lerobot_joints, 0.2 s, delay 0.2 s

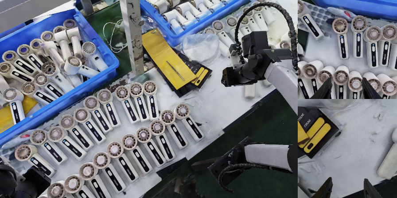R joints -31 81 59 -53 -1 -3, 250 -437 103, 22 -11 -97, -46 -89 0, 52. L joints -5 77 67 -53 -8 -16, 324 286 178, 47 10 -88, 22 -98 0, 51. Camera 150 1 761, 30 -20 -93, -56 -83 -1
{"right_j1.pos": -31.1, "right_j2.pos": 81.5, "right_j3.pos": 58.5, "right_j4.pos": -52.8, "right_j5.pos": -0.9, "right_j6.pos": -3.1, "right_grip.pos": 56, "left_j1.pos": -5.2, "left_j2.pos": 76.9, "left_j3.pos": 67.2, "left_j4.pos": -52.8, "left_j5.pos": -8.4, "left_j6.pos": -15.8, "left_grip.pos": 55}

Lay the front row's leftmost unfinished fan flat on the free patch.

{"right_j1.pos": -42.9, "right_j2.pos": 79.9, "right_j3.pos": 56.0, "right_j4.pos": -46.9, "right_j5.pos": -0.3, "right_j6.pos": -2.6, "right_grip.pos": 57, "left_j1.pos": -5.2, "left_j2.pos": 76.9, "left_j3.pos": 67.2, "left_j4.pos": -52.8, "left_j5.pos": -8.4, "left_j6.pos": -15.8, "left_grip.pos": 55}
